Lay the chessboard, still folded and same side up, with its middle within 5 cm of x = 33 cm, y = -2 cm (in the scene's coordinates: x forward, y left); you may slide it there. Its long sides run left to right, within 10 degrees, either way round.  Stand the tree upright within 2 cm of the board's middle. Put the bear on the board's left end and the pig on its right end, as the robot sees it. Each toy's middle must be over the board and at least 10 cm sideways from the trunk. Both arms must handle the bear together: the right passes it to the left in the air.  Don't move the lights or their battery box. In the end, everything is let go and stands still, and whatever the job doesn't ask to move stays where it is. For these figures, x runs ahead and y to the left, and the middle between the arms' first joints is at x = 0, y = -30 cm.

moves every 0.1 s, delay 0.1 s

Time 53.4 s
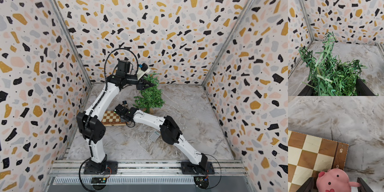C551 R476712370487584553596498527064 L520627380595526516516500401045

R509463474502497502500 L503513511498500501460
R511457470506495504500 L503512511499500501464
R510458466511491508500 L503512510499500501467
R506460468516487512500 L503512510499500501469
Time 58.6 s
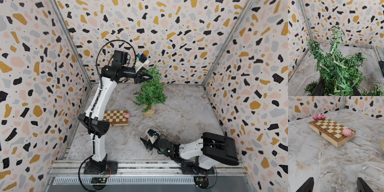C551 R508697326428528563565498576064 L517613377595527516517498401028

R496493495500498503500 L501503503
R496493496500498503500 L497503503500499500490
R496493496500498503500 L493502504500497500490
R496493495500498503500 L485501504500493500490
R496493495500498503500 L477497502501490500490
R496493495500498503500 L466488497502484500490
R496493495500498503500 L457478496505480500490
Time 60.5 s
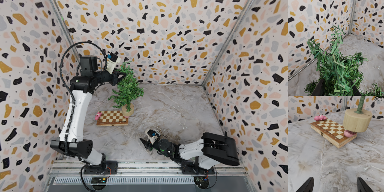C551 R507696325427527562564499576064 L476609377568532566570498428028

R498496499 L460496499501479501490
R498496499 L457497498501478501490
R498496499 L463498498501480501490
R499496499 L460501495501480501490
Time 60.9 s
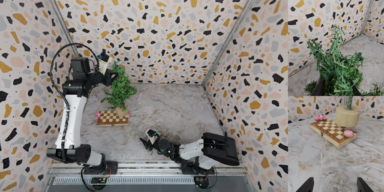C551 R507696325427527562564499576064 L465609377555533577581499442028

R499497499 L460503493501481500490
R499498499 L465504494501484500490
L469505494502486501490
L475505494503488501490
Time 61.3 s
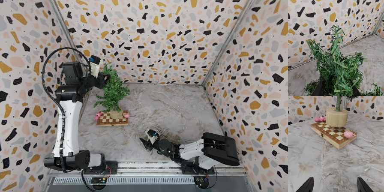C551 R507695325426526562564499577064 L454612373544535583589498454028

L476506493503489501490
L481502496504491501490
L484499498505493501490
L487499499505494501490
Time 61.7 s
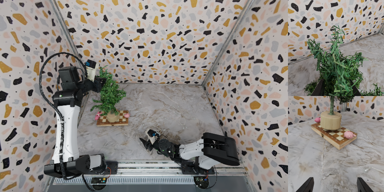C551 R507695325426526562564499577064 L450615371540536585591497458028

L488500498505494501490
L490500497504495501490
L491498497505496501490
L492498498505497501490
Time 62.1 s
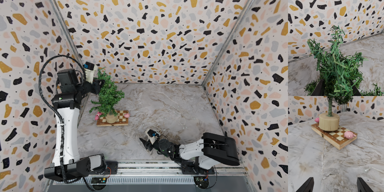C551 R507695325426526562564499577064 L447617370537536586592497461028

L494500499505497501490
L496500499505498501490
L496497500505498501490
L496494500505498501490
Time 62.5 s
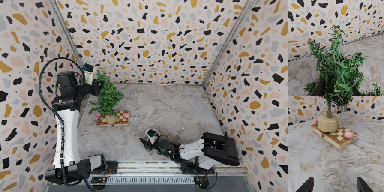C551 R507695325426526562564500577065 L447619369537536586592496462028

L496493501505498502490
L497493501505498502490
L497494501505498502490
L497493501505498502490
L497494501505498502490
L497494501505498502490
L497494501505498502490
L497494501504498502490
L497494501504498502490
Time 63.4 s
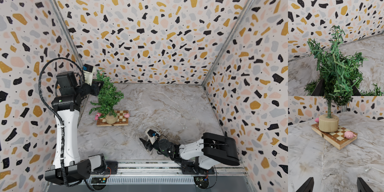C551 R507695325426526562564500577065 L447619369537535586592497462028

L497494501504498502490
L497495501504498502490
L497495501504498502490
L497496501503498502490
L497496501503498501490
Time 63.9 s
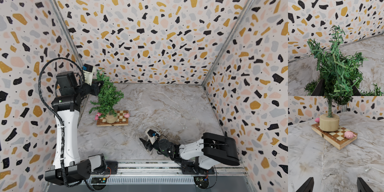C551 R507695325426526562564500577065 L446618370537534586592497462028

L497497501503498501490
L497497501503498501490
L497497501503498501490
L497496500503498501490
L497496500503498501490
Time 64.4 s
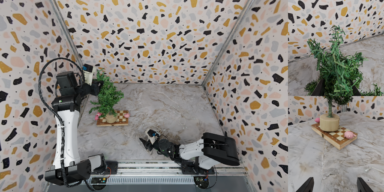C551 R507695325426526562564500577065 L446618370537534587592498462028

L497496500502498501490
L497497501
L497498501
L497498501
L498498502
L499499502
L501500504
L503501505
L504503506501497501490
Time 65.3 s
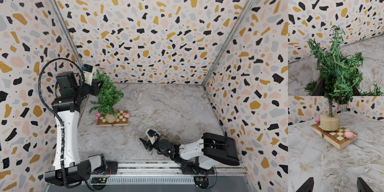C551 R507695325426526562564500577065 L447618370537533587592498462028

L505504506
L503505505501497500490
L501504505502497500490
L500504504502496500490
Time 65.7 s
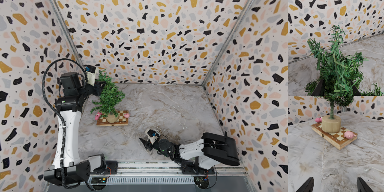C551 R507695325426526562564500577065 L449620371537533587592499461028

L499507503501497500490
L498509503500497500490
L497511504499497500490
L497511504499497500490
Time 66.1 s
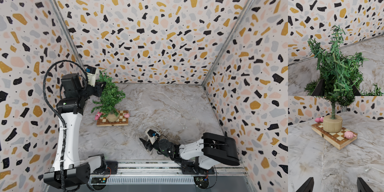C551 R507695325426526562564500577065 L449620370537531588592500461028

L497511505498497500490
L497511505497497501540
L497511505497497501540
L497511505497497501540
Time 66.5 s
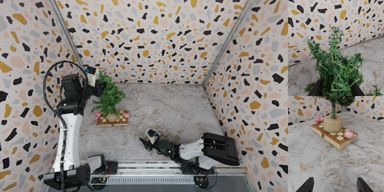C551 R507695325426526562564500577065 L449619371537528589592501462064

L498515503495497500528
L498517502493497500522
L498519502492498500510
L498521502491497499500
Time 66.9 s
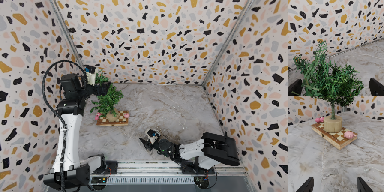C551 R507695325426526562564500577065 L449617371536526590592503462091

L498520502491497500500
L497515501491497500500
L497510500491497499500
L496500498491497499500
L495495497490497499500
L493492493488498499500
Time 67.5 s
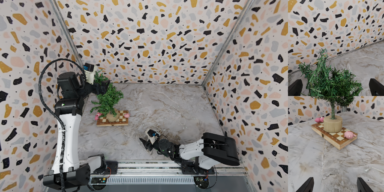C551 R507695325426526562564500577065 L449609370536522591592505462091

L492493489487498499500
L490495484486498499500
L489498481484498498500
L491508485483499498500
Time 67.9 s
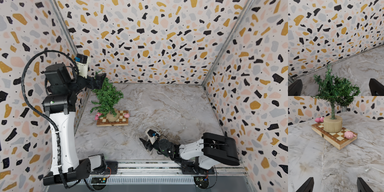C551 R507695325426526562564500577065 L447595364535519592593507463091

L493517490483499497500
L496530497482500497500
L497534502483499497500
L497532505484499497500
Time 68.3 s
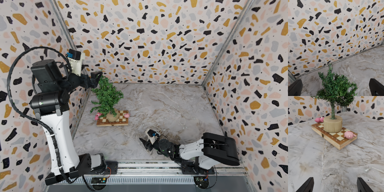C551 R507695325426526562564500577065 L446592360536522591592506462091

L496530506486498498500
L496528506487498498500
L496527506488498498500
L496526506488498498500
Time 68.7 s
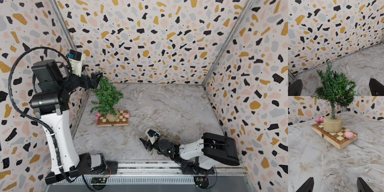C551 R507695325426526562564500577065 L446592360536523590592505462091

L496526506488498498500
L496526506488498498500
L496526506488498498500
L496526506488498498500
L496524505489498498500
L496519503491498499500
L498512500494499500500
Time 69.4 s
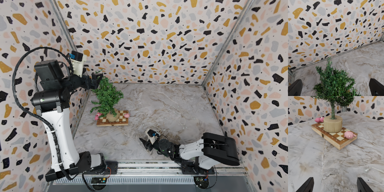C551 R507695325426526562564500577065 L446597362536529589593501462091

L499508500496499500500
L499506499
L499504499
L498504499
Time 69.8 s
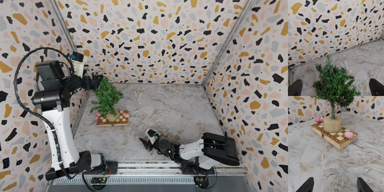C551 R507695325426526562564500577065 L445598362536531588593500462091

L499504499
L499504499
L499504499
L499504499
L499504499
L499504499
L499504499
L499504499
L499504499
L499504499
L499504499
L499504499
L499504499
L499504499
L499504499
L499504499
L499503499
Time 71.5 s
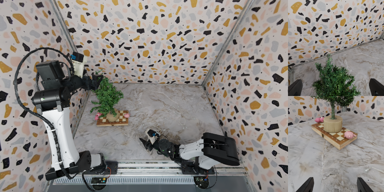C551 R507695325426526562564500577065 L445598362536531588593500463091

done
